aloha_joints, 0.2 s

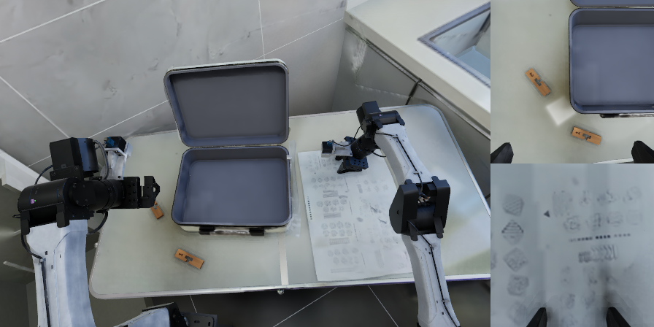R joints 9 157 148 -77 -26 -83, 513 -154 16, -1 45 -89, 100 4 1, 48. L joints 14 76 98 -83 7 11, 275 358 309, 48 1 -88, 3 -100 1, 95. Camera 18 -3 874, 50 17 -85, 9 -99 -14
[0.245, 1.335, 1.711, -1.455, 0.114, 0.184, 1.00, 0.154, 2.744, 2.579, -1.339, -0.459, -1.450, 0.51]

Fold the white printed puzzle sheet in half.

[0.245, 1.335, 1.711, -1.455, 0.114, 0.184, 1.00, 0.141, 2.663, 2.491, -1.230, -0.518, -1.342, 0.51]
